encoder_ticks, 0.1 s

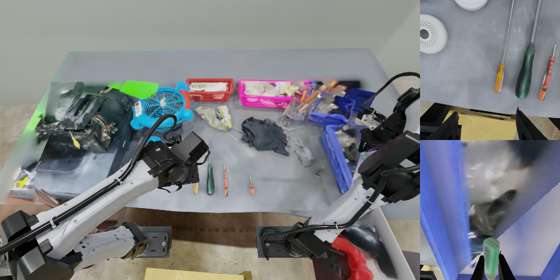R joints -42 126 116 -83 3 -45, 301 -545 119, -6 -1 -100, 6 -100 1, 13. L joints -45 76 61 -65 -9 -51, 196 104 142, 23 -1 -97, 13 -99 4, 60. Camera -7 10 747, 49 1 -87, 0 -100 -1
1569,3478,3368,1102,2087,1534,13,1539,2916,2746,1303,1949,1466,60

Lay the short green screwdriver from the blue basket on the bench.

1647,3337,3190,1111,2061,1275,0,1754,2815,2713,1247,1977,1699,60
